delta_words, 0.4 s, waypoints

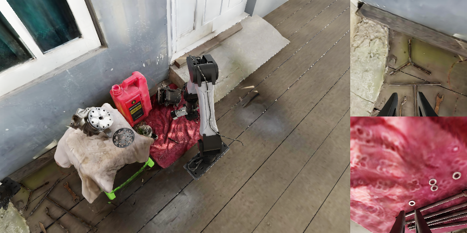R 80 978 583, 1 100 0, -20 0 98, 15. L -695 833 144, -43 88 22, 47 1 88, 29. Camera 1014, -1 85 52, 100 1 0

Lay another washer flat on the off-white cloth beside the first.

R right 1 down 16 away 3 open 8 L right 0 open 1
